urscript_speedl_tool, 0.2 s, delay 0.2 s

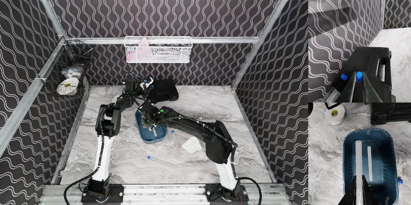R -34 764 469, -25 85 46, 96 14 25, 12. L -18 762 746, 74 24 62, 57 26 -78, 14. Camera 886, 0 78 62, 100 0 0

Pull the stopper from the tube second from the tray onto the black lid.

speedl(in_tool([-0.047, 0.006, 0.073, -0.02, 0.07, -0.08]), a=5) # right
rq_move(255) # right
speedl(in_tool([-0.027, -0.027, 0.043, 0.08, -0.18, -0.35]), a=5) # left
rq_move(225) # left
